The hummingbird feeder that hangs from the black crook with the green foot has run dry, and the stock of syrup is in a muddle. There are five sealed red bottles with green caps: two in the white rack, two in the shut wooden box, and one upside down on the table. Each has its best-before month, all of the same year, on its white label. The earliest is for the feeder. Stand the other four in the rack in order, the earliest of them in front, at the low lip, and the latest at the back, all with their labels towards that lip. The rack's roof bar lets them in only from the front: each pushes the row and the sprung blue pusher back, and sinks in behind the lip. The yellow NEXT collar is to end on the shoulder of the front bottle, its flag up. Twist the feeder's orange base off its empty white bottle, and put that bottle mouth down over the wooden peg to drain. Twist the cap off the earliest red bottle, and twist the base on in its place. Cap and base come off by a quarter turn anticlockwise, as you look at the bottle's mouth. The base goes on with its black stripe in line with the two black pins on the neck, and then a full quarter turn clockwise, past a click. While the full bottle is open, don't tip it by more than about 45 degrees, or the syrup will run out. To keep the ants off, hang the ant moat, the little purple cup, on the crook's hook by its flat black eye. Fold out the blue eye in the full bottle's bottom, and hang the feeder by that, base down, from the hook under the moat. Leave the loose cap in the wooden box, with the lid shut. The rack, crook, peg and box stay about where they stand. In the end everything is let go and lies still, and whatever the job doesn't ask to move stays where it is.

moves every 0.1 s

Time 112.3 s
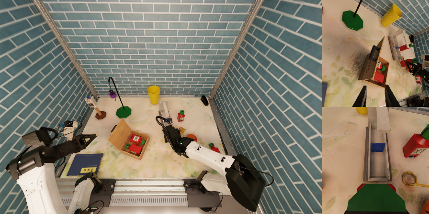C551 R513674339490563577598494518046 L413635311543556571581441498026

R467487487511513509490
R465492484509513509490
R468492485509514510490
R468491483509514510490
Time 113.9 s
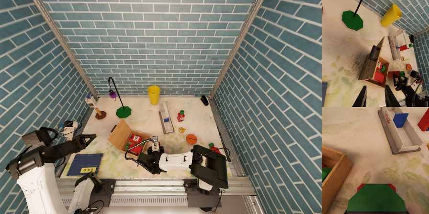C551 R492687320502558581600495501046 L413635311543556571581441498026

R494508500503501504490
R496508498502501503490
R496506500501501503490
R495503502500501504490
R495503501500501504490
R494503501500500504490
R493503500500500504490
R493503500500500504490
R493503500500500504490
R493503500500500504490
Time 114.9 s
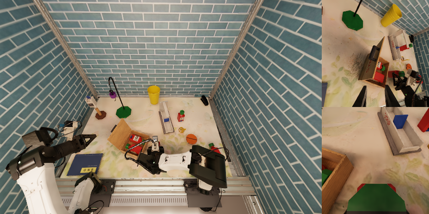C551 R491687320502557582600496501046 L413635311543556571581441498026

R494503500500500504523
R494503500500500503523
R496502500500500502516
hold
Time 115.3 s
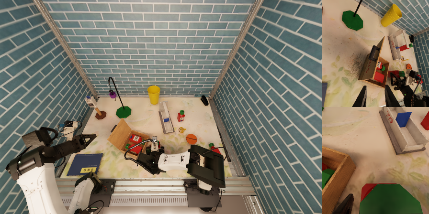C551 R490688320500557582600498501067 L413635311543556571581441498026

hold
hold
hold
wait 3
R503483484501501499500
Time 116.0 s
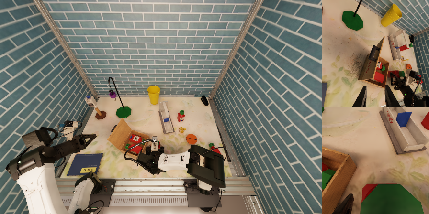C551 R490688320500557582600499500067 L413635311543556571581441498026

R505468467501501498500
R509454460
R516445462503501501500
R535454477503501498500
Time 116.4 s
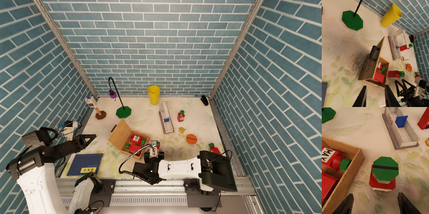C551 R489677308496558581600502503067 L413635311543556571581441498026

R547465486503500494500
R553473492503498491500
R541484495502498490500
R539484499501497492500
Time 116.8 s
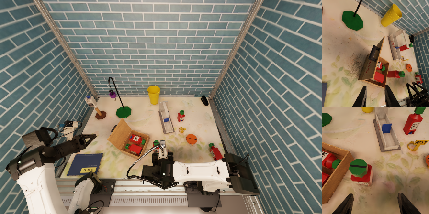C551 R501669305497558582600500504067 L413635311543556571581441498026

R539483503501497493500
R544480505500496494500
R544477511500494496500
R542480514500492496500
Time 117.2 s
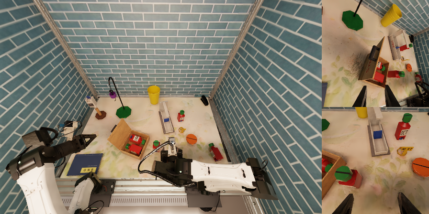C551 R514661307495557582600501505067 L413635311543556571581441498026

R535485514500491495500
R527488518500488495500
R521491524500486495500
R519493526501484496500
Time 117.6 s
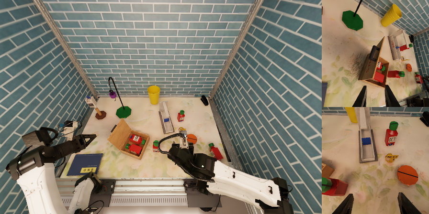C551 R526657314494557582600501506067 L413635311543556571581441498026

R511494529502482497500
R504495532503481498500
R501496536504481500500
R493495525504481501500
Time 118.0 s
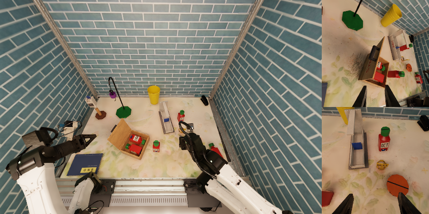C551 R538658325492558581600500509067 L413635311543556571581441498026

R490496527505482501500
R490497531505483501500
R499502539505487501500
R497500532506488501500
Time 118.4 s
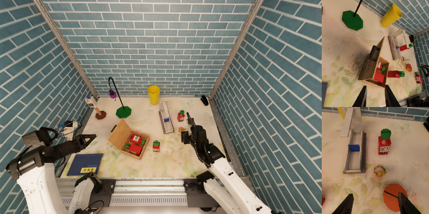C551 R541662334488561578599500516067 L413635311543556571581441498026

R494495534508488502500
R493490538510489503500
R497490546510491503500
R497486539511492502500
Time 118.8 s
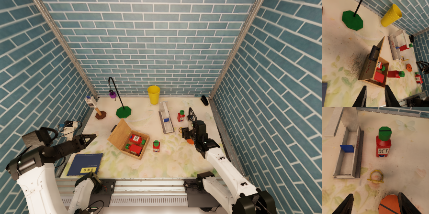C551 R543668344485563576598500520067 L413635311543556571581441498026

R494480542513492502500
R494479546514493502500
R495484550513494502500
R497485542511495502500
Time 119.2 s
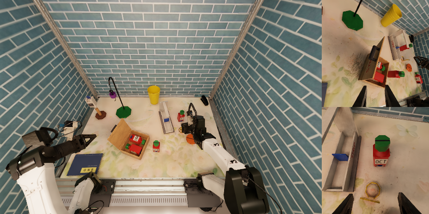C551 R544671354482562577598501522067 L413635311543556571581441498026

R495487535510495501500
R494487530510495501500
R494491527508496501500
R495493523507496501500
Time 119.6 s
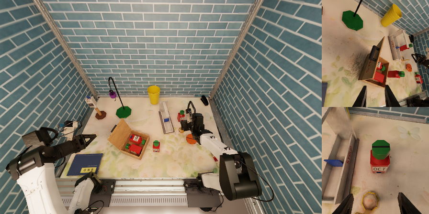C551 R543675361481561577597501523067 L413635311543556571581441498026

R496490521507496501500
R496487520507496501500
R496487519507497501500
R495488517506497501500
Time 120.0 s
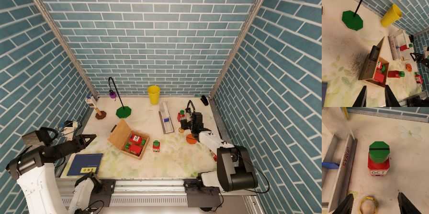C551 R544677364481562576597501523067 L413635311543556571581441498026

R495490516506497501500
R496490516506497501500
R496488515506497501500
R496486513506497501500
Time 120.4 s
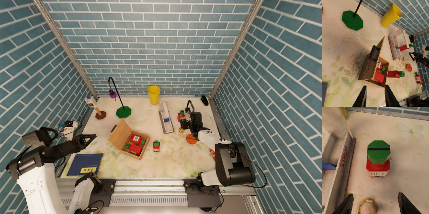C551 R544678365481563576597501523067 L413635311543556571581441498026

R496484512507497501500
R496484511507496501500
R496485510506496501500
R496486510506496501500
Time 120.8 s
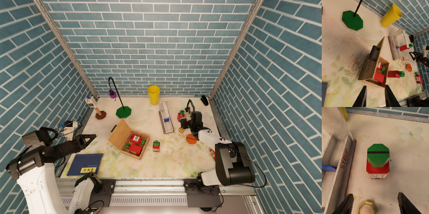C551 R544677366480561577597502524067 L413635311543556571581441498026

R496487508505497500500
R497492505504498500500
R498496502
hold
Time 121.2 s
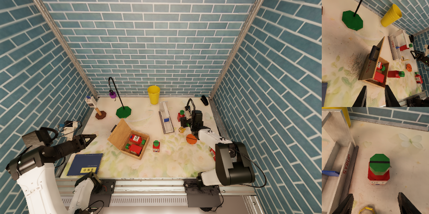C551 R543674368478558579597501526067 L413635311543556571581441498026

hold
hold
hold
R497510509
R495519519
